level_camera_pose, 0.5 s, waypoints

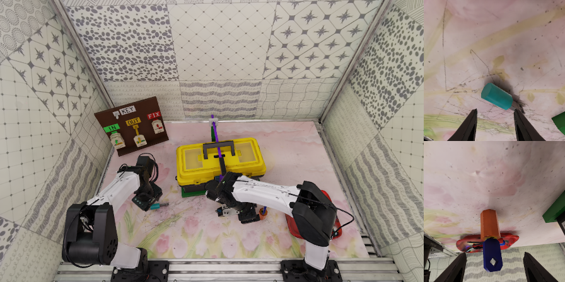R 144 801 300, 49 86 14, -11 -10 99, 67. L -265 842 342, 0 100 0, 60 0 80, 43. Camera 895, -2 78 62, 100 2 0
R536700325549586514489490599067 L434711335500600500560500580043

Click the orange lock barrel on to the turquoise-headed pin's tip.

R536700325549586514489490599066 L434710335500600503597500478044
